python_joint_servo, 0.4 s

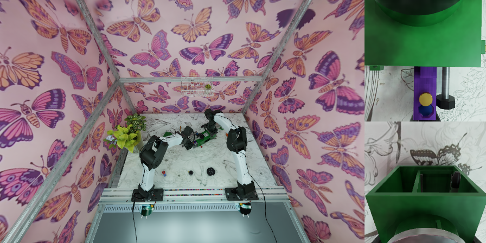R joints 18 138 124 -76 0 78, 449 -159 58, 0 0 -100, -87 -50 0, 72. L joints -37 115 74 -25 10 21, 346 7 37, 22 -38 -90, -86 -50 0, 12. Camera -114 77 889, 65 0 -76, -1 -100 0
right.servo_j([0.307, 2.416, 2.170, -1.319, 0.003, 1.359])
right.gripper.move(0.072)
left.servo_j([-0.648, 2.000, 1.293, -0.437, 0.175, 0.363])
left.gripper.move(0.012)

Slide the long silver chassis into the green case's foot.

right.gripper.move(0.032)
left.servo_j([-0.660, 2.031, 1.354, -0.449, 0.175, 0.361])
left.gripper.move(0.005)
